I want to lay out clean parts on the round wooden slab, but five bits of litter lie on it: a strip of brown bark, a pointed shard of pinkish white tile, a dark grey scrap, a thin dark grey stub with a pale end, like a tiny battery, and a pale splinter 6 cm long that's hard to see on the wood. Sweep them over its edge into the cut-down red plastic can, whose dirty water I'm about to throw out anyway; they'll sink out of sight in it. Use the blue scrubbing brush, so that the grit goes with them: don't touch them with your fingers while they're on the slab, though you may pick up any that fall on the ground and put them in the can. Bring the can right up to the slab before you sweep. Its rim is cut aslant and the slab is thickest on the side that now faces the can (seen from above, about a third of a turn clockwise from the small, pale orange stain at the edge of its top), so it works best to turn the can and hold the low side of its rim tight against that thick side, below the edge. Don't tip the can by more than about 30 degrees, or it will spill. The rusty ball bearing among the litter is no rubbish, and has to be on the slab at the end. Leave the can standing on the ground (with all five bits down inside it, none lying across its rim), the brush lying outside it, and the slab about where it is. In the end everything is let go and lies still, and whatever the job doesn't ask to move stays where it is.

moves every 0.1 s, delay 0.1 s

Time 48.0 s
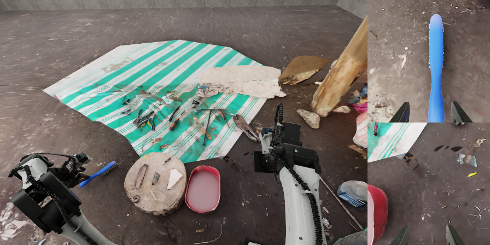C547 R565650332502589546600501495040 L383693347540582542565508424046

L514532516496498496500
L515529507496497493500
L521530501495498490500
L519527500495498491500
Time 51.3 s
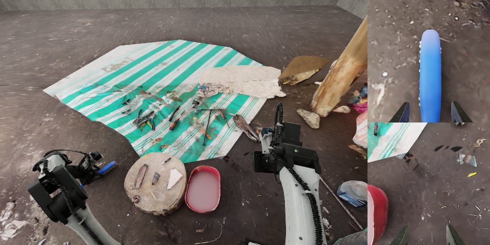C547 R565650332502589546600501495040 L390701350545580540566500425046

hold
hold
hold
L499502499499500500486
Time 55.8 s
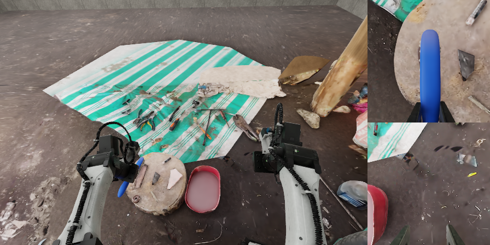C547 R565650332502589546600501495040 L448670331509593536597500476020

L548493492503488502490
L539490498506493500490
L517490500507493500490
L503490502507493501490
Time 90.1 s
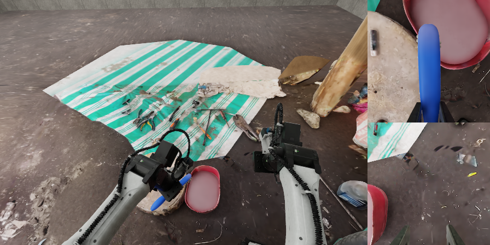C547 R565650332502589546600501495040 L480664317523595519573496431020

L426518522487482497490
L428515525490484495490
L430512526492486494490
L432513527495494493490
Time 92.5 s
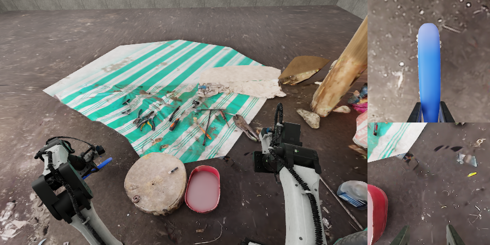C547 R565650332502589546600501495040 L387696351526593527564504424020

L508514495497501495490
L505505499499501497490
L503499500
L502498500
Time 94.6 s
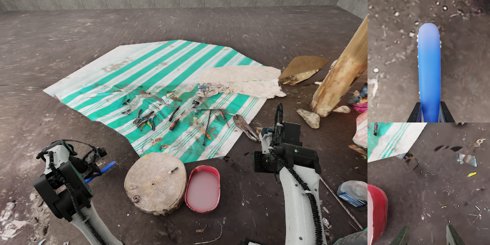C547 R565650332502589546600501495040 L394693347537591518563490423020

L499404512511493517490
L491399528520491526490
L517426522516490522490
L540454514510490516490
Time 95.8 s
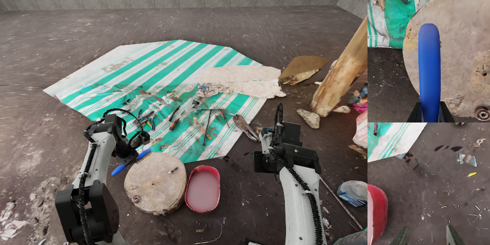C547 R565650332502589546600501495040 L447669347514597519568504426020

L549498507506496504490
L538497508507498502490
L516494510508496502490
L502494511508495503490
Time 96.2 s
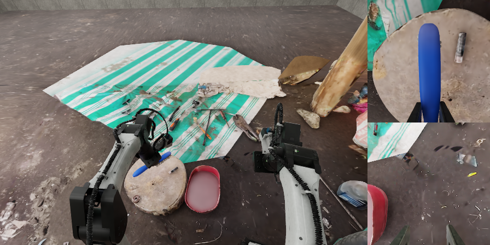C547 R565650332502589546600501495040 L464670346515598516564503423020

L494494511508494503490
L494494511508495503490
L494494511508496503490
L494494511508496503490
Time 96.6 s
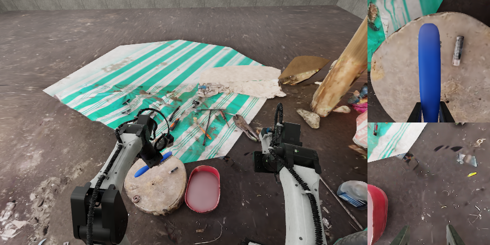C547 R565650332502589546600501495040 L464670346514598517566503425020

L495495510508497503490
L497494508507498502490
L498493506505499501490
L500494504504500500490
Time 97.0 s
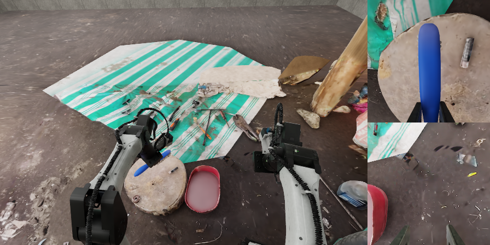C547 R565650332502589546600501495040 L463670348511597522568509427020

L501497502
hold
hold
L501501498
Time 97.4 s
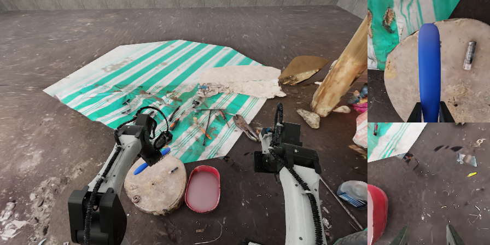C547 R565650332502589546600501495040 L463669349511596524568511428020

L501501498
L500501498
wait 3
L502507510508500501490
L504515520517499502490
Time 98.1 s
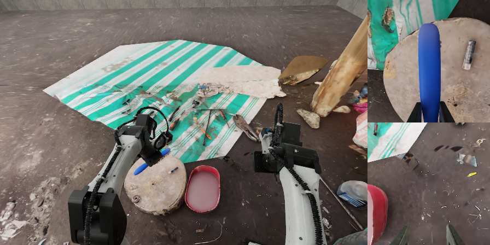C547 R565650332502589546600501495040 L463669349511596525568511428020

L505525511514499502490
L505528503508499502490
L503521503505498501490
L501515505504498501490
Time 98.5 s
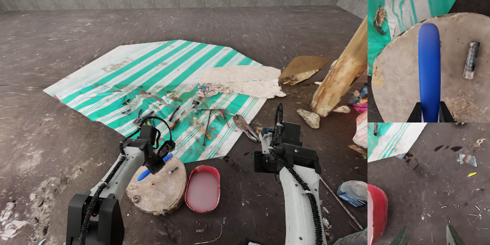C547 R565650332502589546600501495040 L465680346510595529567515427020

L498514494499496502490
L494517482493495504490
L499512478492494505490
L505506479493495505490
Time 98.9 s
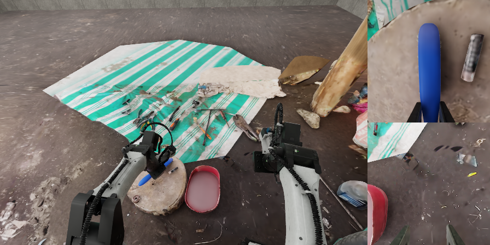C547 R565650332502589546600501495040 L465684344508596529569516429020

L511504475493495505490
L514503473492494504490
L514502466492491504490
L514501461492488505490
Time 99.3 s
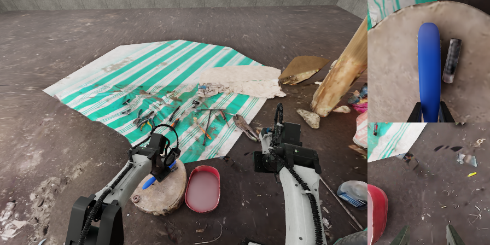C547 R565650332502589546600501495040 L471683339505596528570517431020

L519501451492488506490
L524500444492488507490
L533502427485496504490
L538503412478502502490
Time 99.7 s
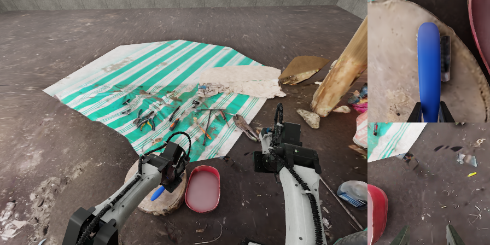C547 R565650332502589546600501495040 L483681325502597525572516433020

L534484425477505497490
L528466441477506491490
L506450480485498487490
L490438514495491484490
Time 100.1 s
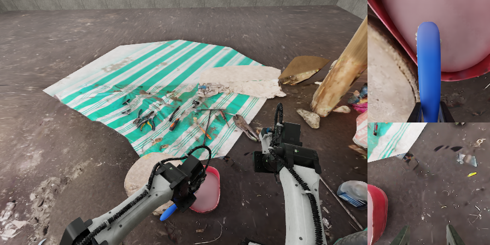C547 R565650332502589546600501495040 L495673309510599511567501425020

L463453524497485487490
L446472521494483492490
L438491515489483496490
L439497517487483496490
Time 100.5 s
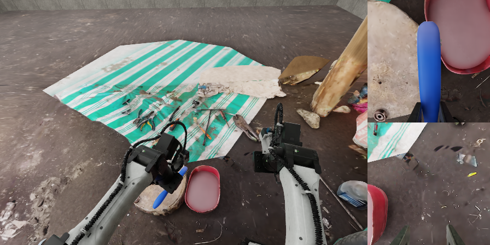C547 R565650332502589546600501495040 L479662319518597515583493444020

L441495523491483496490
L441495527494483497490
L451495523498486498490
L461494520500489499490
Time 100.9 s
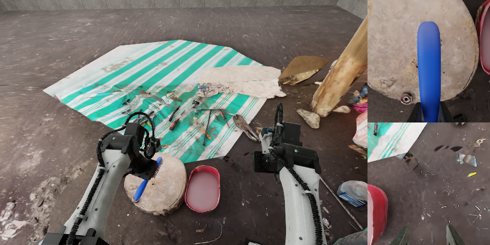C547 R565650332502589546600501495040 L458660329515597517594491466020

L480497512499496499490
L491499508
L497501504497501499490
L498501503497501499490
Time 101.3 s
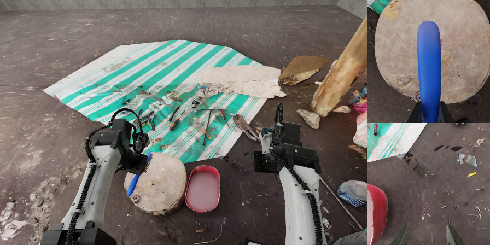C547 R565650332502589546600501495040 L453658331514597520595492470020

L498501503497501499490
L498501503497501499490
L498501501497501498490
L499501499
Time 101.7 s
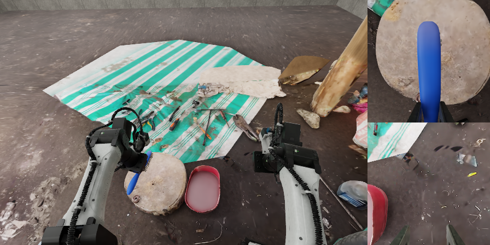C547 R565650332502589546600501495040 L453659332514597519595492470020

L500500497
L502500498
L502500499
hold
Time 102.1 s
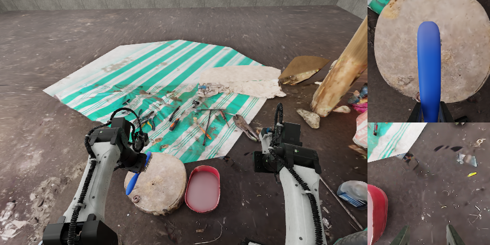C547 R565650332502589546600501495040 L453659332516597517595490469020

hold
hold
hold
L485510510500503502490
L470520521501507503490
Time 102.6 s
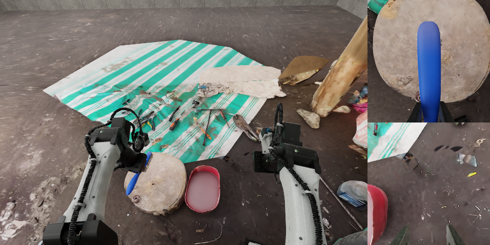C547 R565650332502589546600501495040 L452659332516597516594489469020

L448529527500510503490
L434532529501512503490
L427531529506520501490
L427530527509527500490
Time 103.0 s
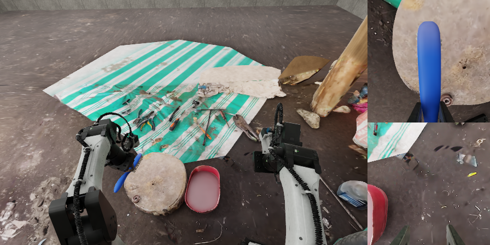C547 R565650332502589546600501495040 L432670338517598509593488465020

L432532520510535496490
L436534514509540493490
L421527530518538502490
L407519546526534512490
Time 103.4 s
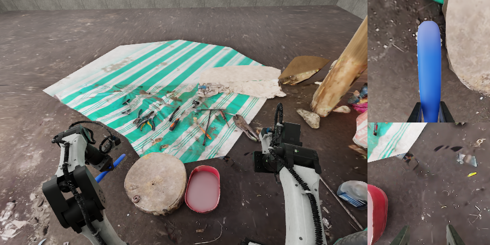C547 R565650332502589546600501495040 L406681346523596512579489439020

L426525537523525512490
L449536527517518510490
L486545506506512502490
L506548497499508496490
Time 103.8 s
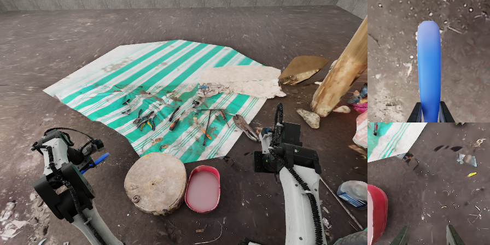C547 R565650332502589546600501495040 L384689353517595526567508426020

L516540490495505493490
L516531491495503493490
L513520494497502495490
L510514497498502497490
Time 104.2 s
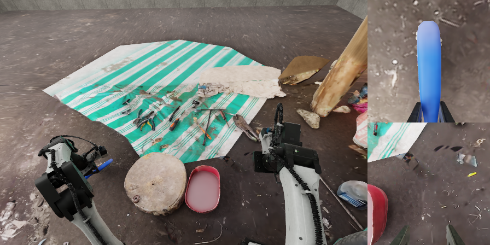C547 R565650332502589546600501495040 L387697350523595521564501423020

L509512499499501498490
L508511499
L508511498
L507510499
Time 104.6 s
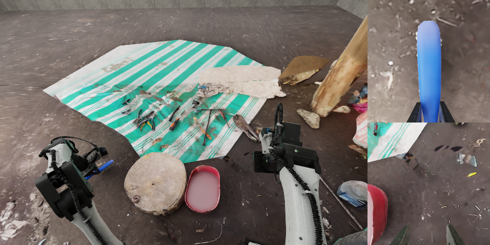C547 R565650332502589546600501495040 L388698350523595520564501423020

L506507499
L503504501
L503502501
L502501501
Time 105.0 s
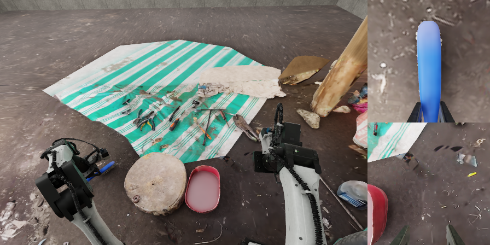C547 R565650332502589546600501495040 L389700349524595520564500423020

L503501501
L502500501
hold
hold
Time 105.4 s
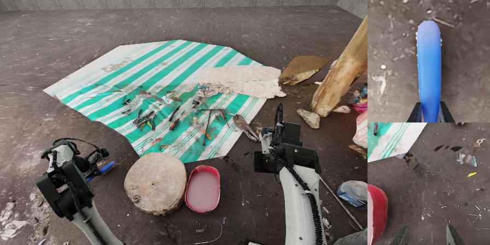C547 R565650332502589546600501495040 L389700350524595520564500423020

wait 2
L500500499499500499531
L500500499499500499531
L500500499499500499525
hold
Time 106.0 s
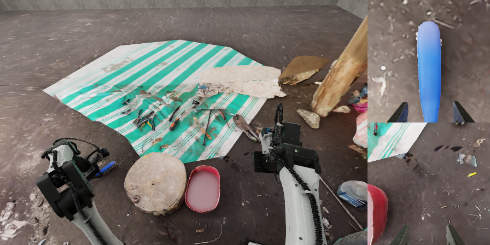C547 R565650332502589546600501495040 L389700350524595520564500423050

hold
hold
L500498499
L500498499
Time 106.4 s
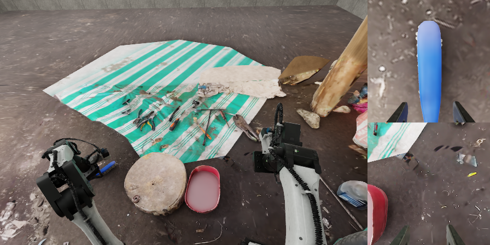C547 R565650332502589546600501495040 L389700350525595520564499423050

L501487492498500498500
L503475485496501497500
L499460484500501499500
L496449484505502503500
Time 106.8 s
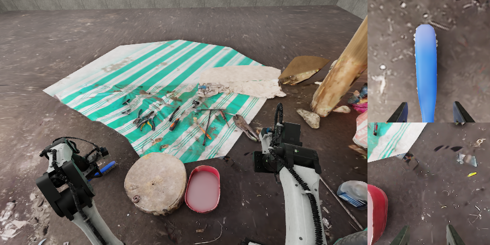C547 R565650332502589546600501495040 L390696349527595517563496423050

L494439481511501507500
L493427481516500511500
L497437479514500510500
L501458480510500507500
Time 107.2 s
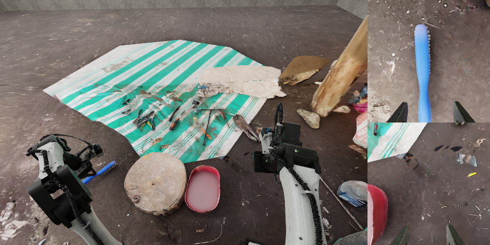C547 R565650332502589546600501495040 L388679344521594527564508423050

L501482486505501503500
L500496490
L498496494
L498496495
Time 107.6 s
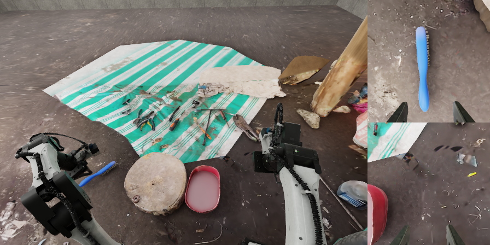C547 R565650332502589546600501495040 L389676342520594529563511423050

L498496495
L498496495
L498494496
L497492499503500503500
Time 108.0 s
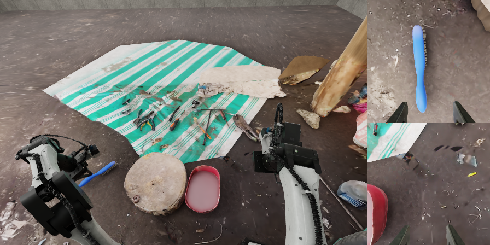C547 R565650332502589546600501495040 L389677340521594528563509423050

L497491502503500503500
L498494503502500503500
L498499503
L498501502
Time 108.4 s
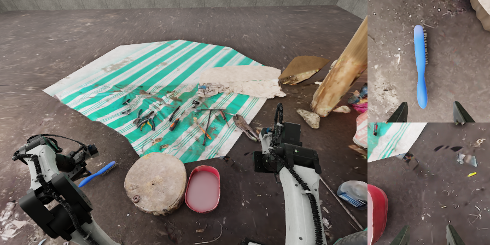C547 R565650332502589546600501495040 L389674340519593531563512423050

L499501501
L499501501
hold
hold
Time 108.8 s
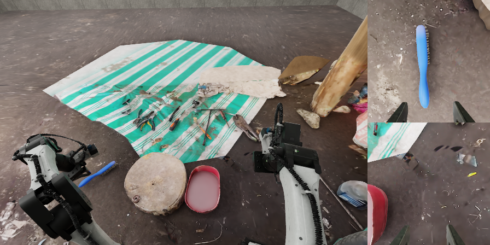C547 R565650332502589546600501495040 L389674340518593531563513423050

hold
hold
hold
hold
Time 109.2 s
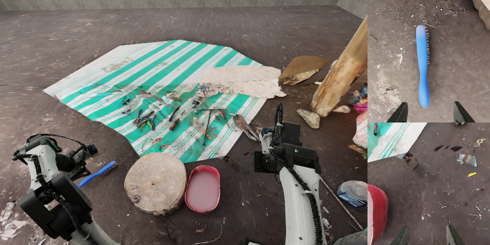C547 R565650332502589546600501495040 L389674340518593531563513423050

hold
hold
hold
hold
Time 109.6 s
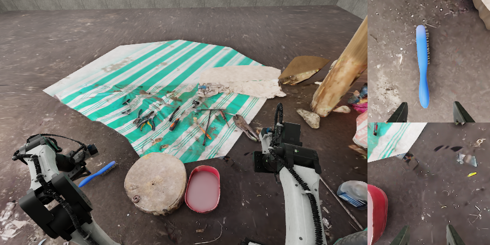C547 R565650332502589546600501495040 L389674340518593531563513423050

hold
hold
hold
hold
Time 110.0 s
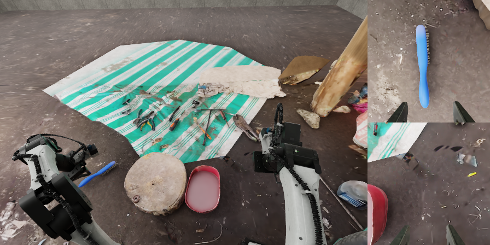C547 R565650332502589546600501495040 L389674340518593531563513423050

done
